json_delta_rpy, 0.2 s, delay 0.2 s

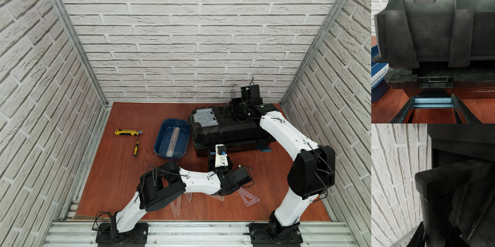R 490 -161 231, 71 24 -66, -66 -10 -75, 23. L 300 -83 119, 95 14 -28, 14 -99 -1, 48. Camera -118 53 878, 62 0 -78, 0 -100 0

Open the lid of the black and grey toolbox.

{"right": {"position": {"x": 0.2, "y": 0.0, "z": 0.3}, "rotation": {"roll": 0.1, "pitch": -0.2, "yaw": -0.1}, "grip": 0.13}, "left": {"grip": 0.49}}
